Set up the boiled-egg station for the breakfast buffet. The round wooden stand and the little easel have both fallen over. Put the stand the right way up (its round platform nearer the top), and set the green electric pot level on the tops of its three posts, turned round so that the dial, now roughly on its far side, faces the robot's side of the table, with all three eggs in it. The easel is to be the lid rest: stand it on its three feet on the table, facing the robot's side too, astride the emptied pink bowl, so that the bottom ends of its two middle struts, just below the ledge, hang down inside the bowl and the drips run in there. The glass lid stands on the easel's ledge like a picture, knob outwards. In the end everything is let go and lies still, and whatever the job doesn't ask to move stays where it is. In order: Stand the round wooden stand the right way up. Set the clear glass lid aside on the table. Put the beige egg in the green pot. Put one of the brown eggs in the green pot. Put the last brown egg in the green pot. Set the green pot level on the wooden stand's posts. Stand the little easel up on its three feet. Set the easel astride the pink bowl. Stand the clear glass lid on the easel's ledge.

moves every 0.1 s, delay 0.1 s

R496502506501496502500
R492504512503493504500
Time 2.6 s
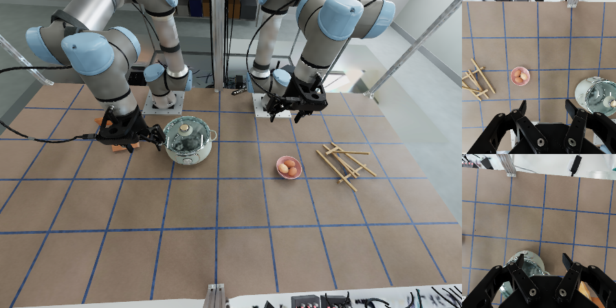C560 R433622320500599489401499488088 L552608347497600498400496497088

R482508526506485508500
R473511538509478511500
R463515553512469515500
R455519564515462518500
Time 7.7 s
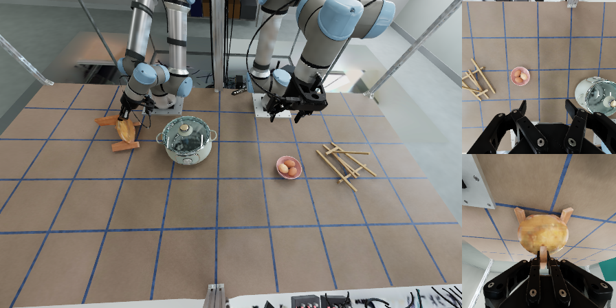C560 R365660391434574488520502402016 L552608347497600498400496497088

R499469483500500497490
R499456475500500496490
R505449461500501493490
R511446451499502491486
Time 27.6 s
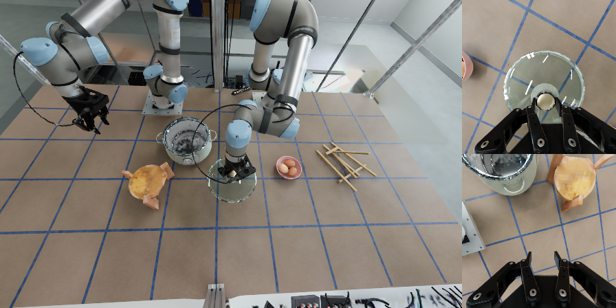C560 R365646362497599490477490403056 L511674324500600500413500450047

L502525499
L501515500
L501508500
L501505500
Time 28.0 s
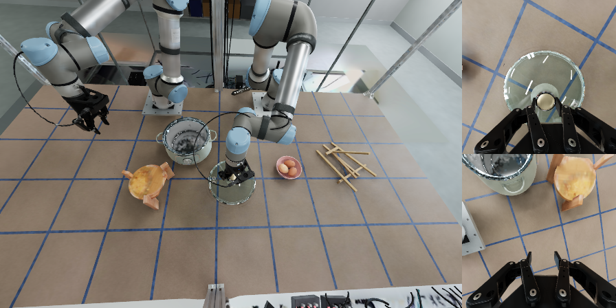C560 R365646362497599490477490403056 L511682323500600499413500450047

L501503500
hold
hold
hold
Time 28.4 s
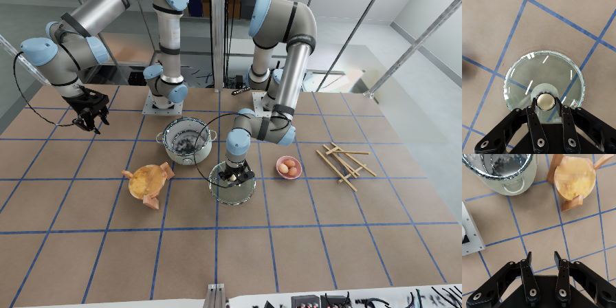C560 R365646362497599490477490403056 L511683323500600500413500450047

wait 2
L500502500
L500505500
L500509500
L500513500
L500514500
L500514500
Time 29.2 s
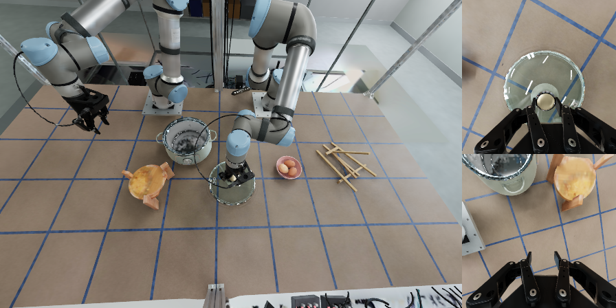C560 R365646362497599490477490403056 L511684323500600500413500450047

L500510500
L500507500
L500504500500500500518
L500502500500500500518
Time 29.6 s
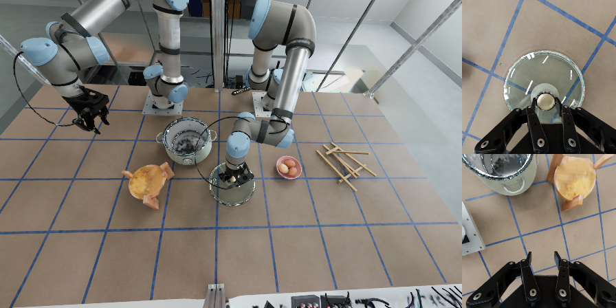C560 R365646362497599490477490403056 L511687323500600500413500450047

L500501500500500500518
L500501500500500501518
L500500500500500500517
hold
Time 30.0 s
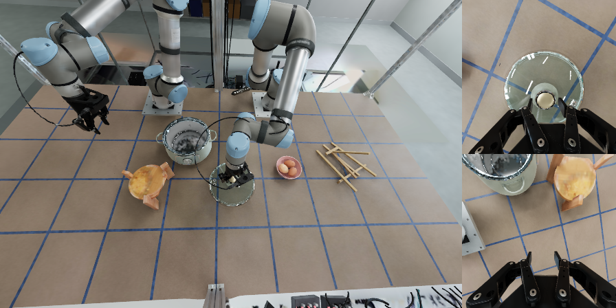C560 R365646362497599490477490403056 L511687323500600500413500450064

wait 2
L500492500
L500483500
L504467501500497500500
L508452501500495500500
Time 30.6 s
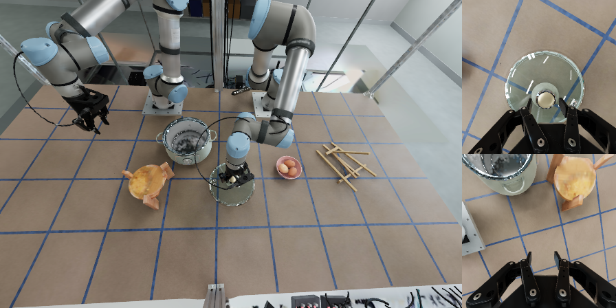C560 R365646362497599490477490403056 L512686324500600500413501450065

L527452505500486499500
L545457509501477498500
L568469514501465497500
L586480519502457496500
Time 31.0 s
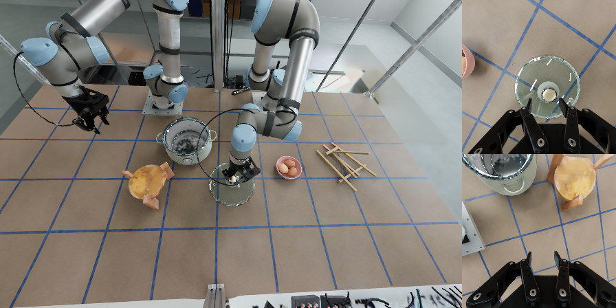C560 R365646362497599490477490403056 L517676325501600501419501441065

L597488522502451495500
L604493524502447495500
L607495525502445495500
L609497526502444495500
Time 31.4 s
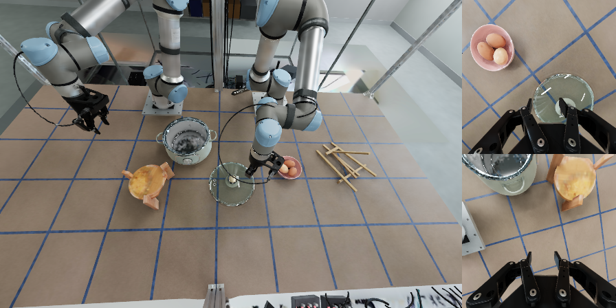C560 R365646362497599490477490403056 L539672329504600504448505415065

L607497526502446495495
L604497525502447495495
L589505522501455495494
L575513520501462496490
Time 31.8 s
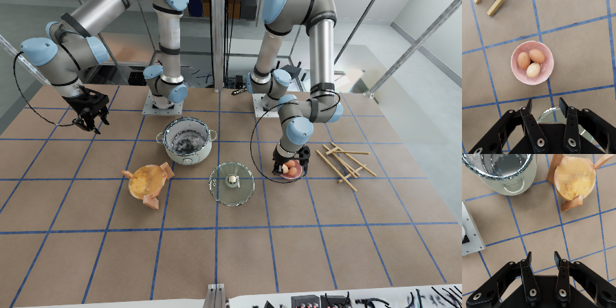C560 R365646362497599490477490403056 L565672335505600508491508401063

L552520515501474497500
L534524511500484498500
L519519506500491499500
L510514504500495499500
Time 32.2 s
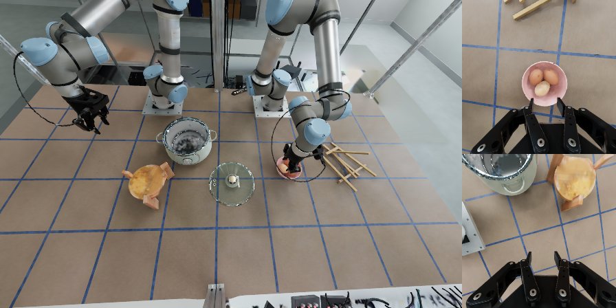C560 R365646362497599490477490403056 L579676339506599510516509402056

L505509502
L502505501
L501502500
hold
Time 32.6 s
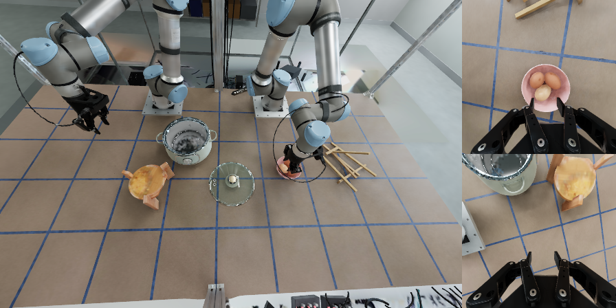C560 R365646362497599490477490403056 L581679340506599510519509402055

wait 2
L501505501502500503500
L501510503503500507500
L501515504504500509500
L501518504505500509500
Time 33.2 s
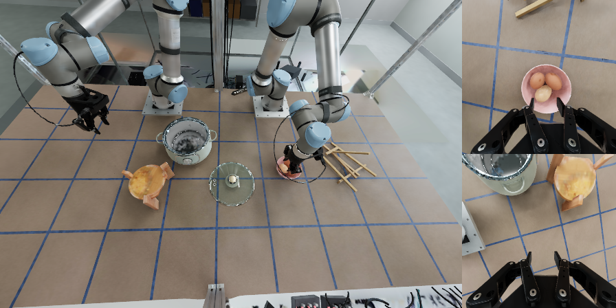C560 R365646362497599490477490403056 L581680340504599512519511402055

L501519504504500507500
L500519503503500505500
L500518503501501503500
L499518503
